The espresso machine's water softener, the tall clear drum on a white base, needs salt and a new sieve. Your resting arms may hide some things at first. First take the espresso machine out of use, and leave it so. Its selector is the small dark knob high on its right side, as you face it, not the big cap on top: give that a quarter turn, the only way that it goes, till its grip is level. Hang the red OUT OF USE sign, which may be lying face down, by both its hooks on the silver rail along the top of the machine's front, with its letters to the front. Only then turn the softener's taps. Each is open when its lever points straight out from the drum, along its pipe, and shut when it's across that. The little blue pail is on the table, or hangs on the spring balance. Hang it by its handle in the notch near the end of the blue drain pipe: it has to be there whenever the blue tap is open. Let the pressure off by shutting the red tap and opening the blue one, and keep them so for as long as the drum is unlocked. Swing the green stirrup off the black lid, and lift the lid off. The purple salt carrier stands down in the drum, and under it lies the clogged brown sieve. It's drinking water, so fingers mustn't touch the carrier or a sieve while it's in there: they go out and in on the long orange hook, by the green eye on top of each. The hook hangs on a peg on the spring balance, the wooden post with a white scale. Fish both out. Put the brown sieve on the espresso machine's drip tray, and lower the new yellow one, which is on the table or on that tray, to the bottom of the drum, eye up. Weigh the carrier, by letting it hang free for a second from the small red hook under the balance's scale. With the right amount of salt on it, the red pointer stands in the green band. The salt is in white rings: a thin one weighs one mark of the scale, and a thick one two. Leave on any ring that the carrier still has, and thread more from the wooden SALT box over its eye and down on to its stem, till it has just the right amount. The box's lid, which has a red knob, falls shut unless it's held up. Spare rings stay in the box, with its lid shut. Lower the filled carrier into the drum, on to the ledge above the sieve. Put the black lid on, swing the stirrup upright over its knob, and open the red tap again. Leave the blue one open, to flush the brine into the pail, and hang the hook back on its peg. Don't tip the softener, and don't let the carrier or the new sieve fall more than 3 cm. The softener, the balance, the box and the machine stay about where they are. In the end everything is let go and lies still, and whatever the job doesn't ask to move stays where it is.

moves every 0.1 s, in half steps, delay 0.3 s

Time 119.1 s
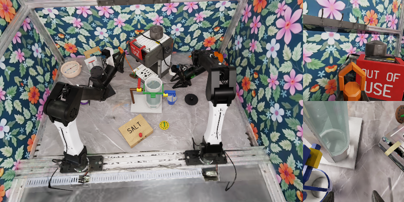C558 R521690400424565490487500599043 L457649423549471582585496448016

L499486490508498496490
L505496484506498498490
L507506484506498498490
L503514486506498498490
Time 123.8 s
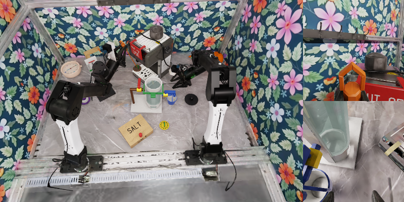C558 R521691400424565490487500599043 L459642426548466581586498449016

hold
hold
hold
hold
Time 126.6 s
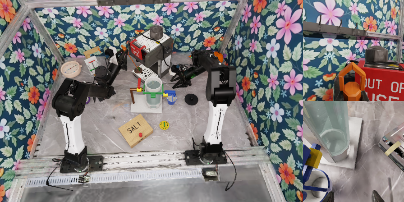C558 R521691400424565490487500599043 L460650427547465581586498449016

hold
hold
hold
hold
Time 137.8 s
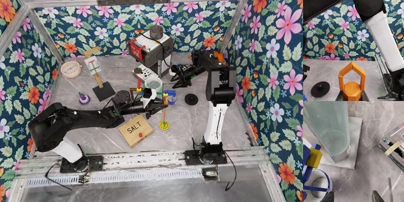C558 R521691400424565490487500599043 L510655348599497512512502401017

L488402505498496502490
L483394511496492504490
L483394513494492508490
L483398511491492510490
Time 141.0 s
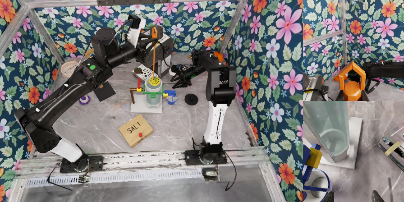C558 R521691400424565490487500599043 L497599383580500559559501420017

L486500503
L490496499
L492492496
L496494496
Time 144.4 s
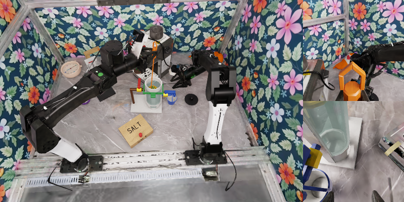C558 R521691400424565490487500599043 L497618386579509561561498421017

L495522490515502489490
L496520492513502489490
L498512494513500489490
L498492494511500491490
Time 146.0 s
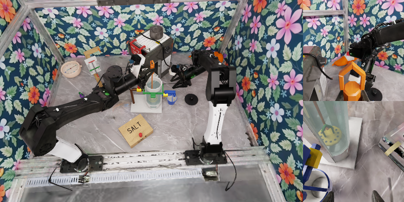C558 R521691400424565490487500599043 L495638383579500561561500421017

hold
hold
hold
hold
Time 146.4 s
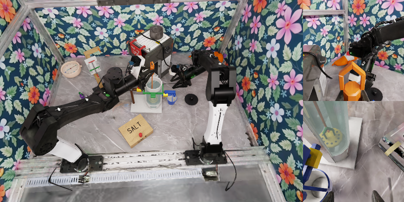C558 R521691400424565490487500599043 L495639383580500561561500420017

hold
L502504500
hold
hold
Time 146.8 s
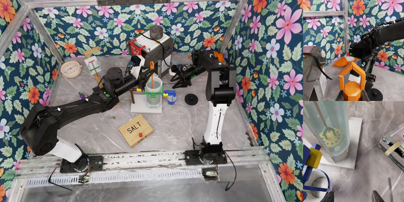C558 R521691400424565490487500599043 L495639383579499561561500421017

hold
hold
hold
L506486496502502500490
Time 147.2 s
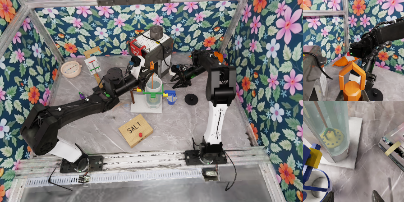C558 R521691400424565490487500599043 L495639383579499561561500421017

L512474493504504498490
L514480497
L516486497502504498490
L518492501500504500490
L518494505
L512510503500502500490
L508526498500502500490
L498532496502500498490
L492540496
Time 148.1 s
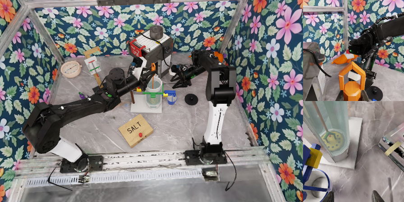C558 R521691400424565490487500599043 L497643384580502561561500420017

L494536498504498496490
L496524500506500494490
L500516500506500494490
L500514500506500496490
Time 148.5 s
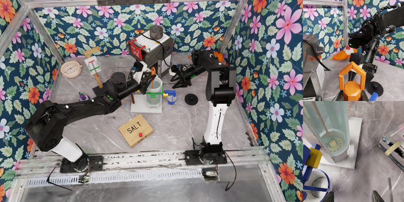C558 R521691400424565490487500599043 L496650383580503561561499420017

L502506500
hold
L500496500
hold
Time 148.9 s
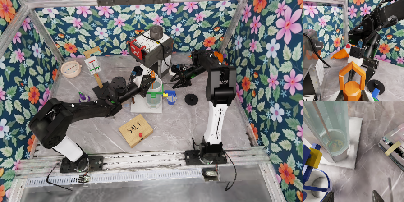C558 R521691400424565490487500599043 L496655383579501561561500421017

hold
hold
hold
hold
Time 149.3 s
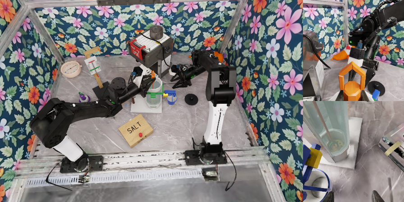C558 R521691400424565490487500599043 L496654383579499561561500421017

L498494496502502498490
L498484494504504498490
L489484487
L479484483
L475484479
L475474479504502496490
L485480487502502498490
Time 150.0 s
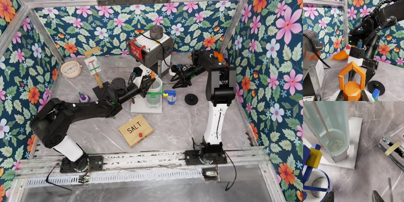C558 R521691400424565490487500599043 L495655383579500561561500421017

L492492498500500500490
L496496500
L498496500
L498496500
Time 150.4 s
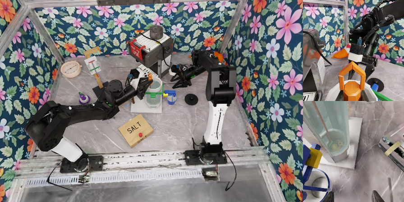C558 R521691400424565490487500599043 L493655381579500561561500421017

L498496500
L498484500502500498490
L498470500
L498452500
L496434498
L496418498504500496490
L496418498504500496490
L498450498
L498482500
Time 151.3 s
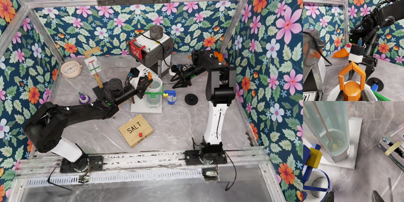C558 R521691400424565490487500599043 L492652381579500561561500421017

L500500500
L500504500498500502490
L500506500
L500506500
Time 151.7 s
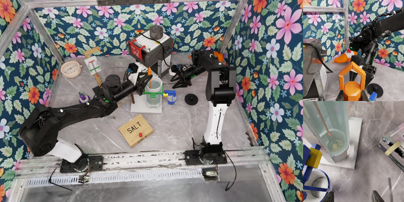C558 R521691400424565490487500599043 L492646381579498561561500421017

L500504500
L500504500
L500504500
L500504500
L500504500
L500504500
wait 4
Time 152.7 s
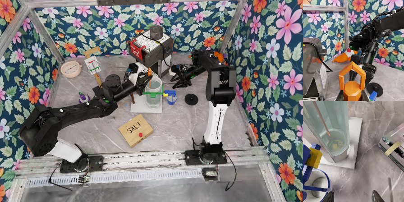C558 R521691400424565490487500599043 L492646381579499561561500421017

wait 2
R525490489498506508500 L502468500
R549480479495510514500 L506438500502500498490
R555476475495512518500 L506422500
R564458467501518524500 L504396496506500492490
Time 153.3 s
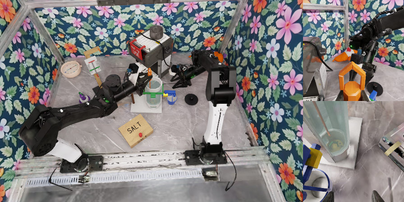C558 R521691400424564490486500599043 L492647381579500561561500421017

R558442457504518530500 L500392492506502494490
R550440455506518530500 L498404492
R531444444510518531500 L498406492
R512454427510516531500 L499408490
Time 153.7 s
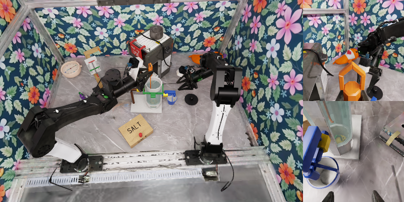C558 R529691398420560492493504600043 L493640382579500561561500421017

R498458422513514527500 L499412490
R490462429515514525500 L500416492
R484466431513516523500 L500424494498500502490
R478472427509516522500 L504430496
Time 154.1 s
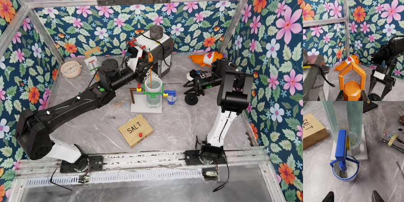C558 R537686387413549501504504600043 L493627383579498561561500421017

R484476455507512516500 L504450496
R474480463505510514500 L504458498
R462488462505508512500 L506462498494500504490
R447492443503508512500 L506446498
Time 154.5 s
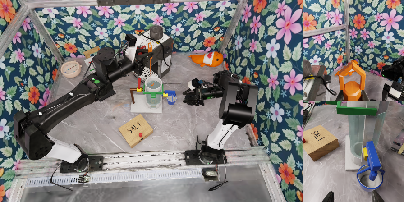C558 R533682372408539508510501600043 L493613383579497562562501421017

R454488460503504510500 L504448496
R454492470504506508500 L492456496498490500490
R447502475502508508500 L484470497498478500490
R436508463502510506500 L478470497498470498490
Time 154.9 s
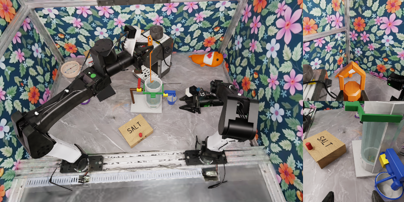C558 R528682364408536511513501599043 L493607383579499562562500421017

R433498471504510506500 L472468497500466496490
R435492483504514506500 L464466500502462494490
R435490489504516506500 L458466500502460494490
R433490488504520506500 L458468502502460494490
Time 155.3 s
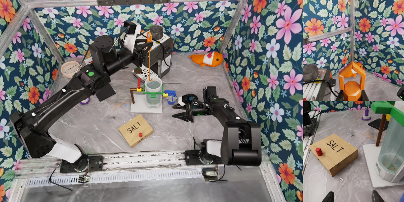C558 R518685352407534511512502599043 L493603383573501568568500427017

R432486490506522508500 L462472504502460494490
R432482492505524510500 L464472508502458494490
R457478512507526510500 L470470504502468494490
R457478514507526510500 L470472504502470494490
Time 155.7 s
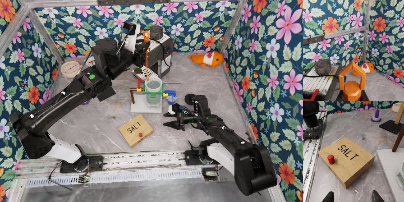C558 R506687342406534508509503600043 L489603384560502580580500440017

R450482507509526511500 L472478507502468494490
R435490483507520510500 L474484507502464494490
R454486502507522510500 L482486505502472496490
R453478514511524517500 L474484507502468492490
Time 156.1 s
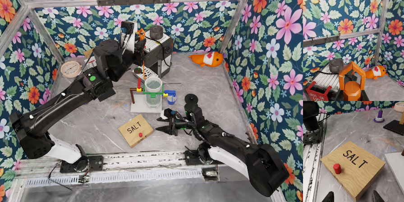C558 R498688337406534510512504599043 L485601385546501589589500454017

R445470511513522521500 L466478508505460490490
R448464499515514523500 L470476504505466488490
R462468508513516523500 L463498510504460492490
R471464519513520527500 L455522516502454494490
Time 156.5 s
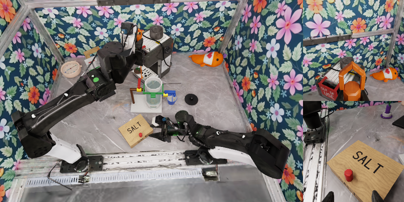C558 R489693330408537510513505599043 L482602386532502595595501468017

R477462519513516525500 L443538521502452494490
R485460519511514523500 L435554525500456496490
R489448523511514523500 L427554526502458494490
R491452520509510520500 L443530519504468492490
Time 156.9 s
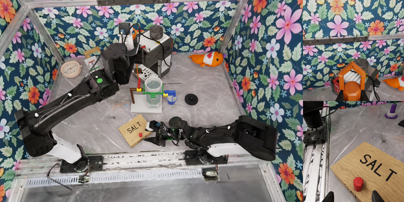C558 R484696327408538511513503599043 L476603388513500599599500487017

R493460516507508518500 L447526517507470490490
R493460514507508518500 L451532517507472490490
R493464512507506516500 L447554523504468494490
R495472510505504512500 L457550522502472496490
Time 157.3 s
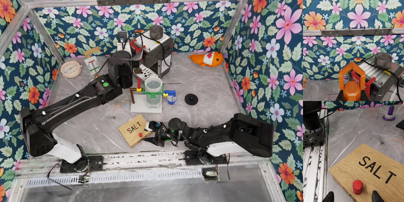C558 R483696327407535514515502599043 L468613392495502600600503505017

R498480504504502508500 L457550522502470494490
R500490502 L453552522504470494490
L441562523504466494490
R500504498 L455548518504474496490
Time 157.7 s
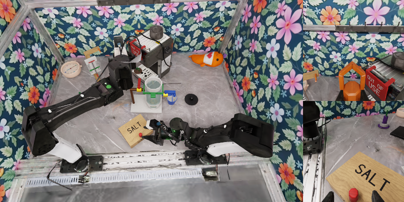C558 R482691329406529517518501598043 L460621395480501598598502520016

R500506498 L457546518504472494490
R500506498 L453546518504472494490
R500506498 L443560521504466496490
R500506498 L457550516502474496490
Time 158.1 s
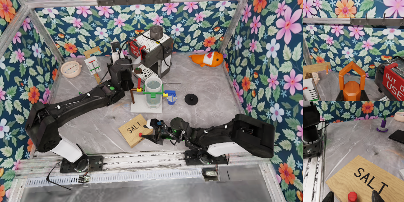C558 R482690329405527518519500598043 L452630399466500594594503534016

R500506498 L457550516502474496490
R500506498 L455548518504474496490
R500506500 L449554519504470496490
R500504500 L459552516502476498490
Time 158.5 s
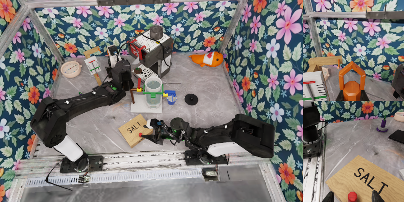C558 R482690329405527518519500598043 L445638402453500588588503547016

L469540518502484498490
L475526519504490496490
L477522523504492496490
L483522523
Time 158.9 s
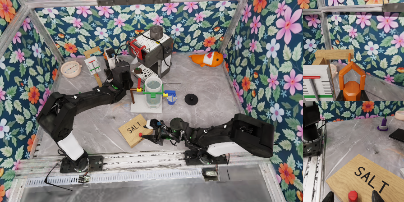C558 R482691329405527518519500598043 L438645405442500581581502558016

L491520522
L493514520
L495510518
L497508520
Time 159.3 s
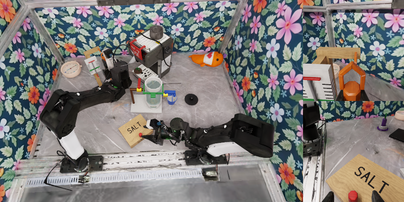C558 R482691329405527518519500598043 L434649408438499578578502562016

L497510520
L499510520
L501506516
L505502512
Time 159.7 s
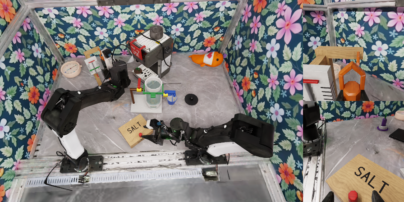C558 R482691329405527518519500598043 L432650410437499578578501563016

L508500508
L508500508
L508500508
L508500508
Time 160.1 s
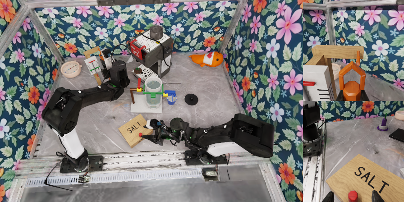C558 R482691329405527518519500598043 L431651411437500578578502563016

L506498506
L504496504
L502494502
L502496502
hold
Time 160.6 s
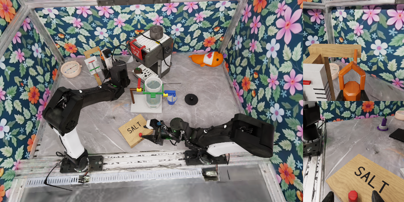C558 R482691329406528518519500598043 L432652412438500578578501562016

hold
hold
hold
hold
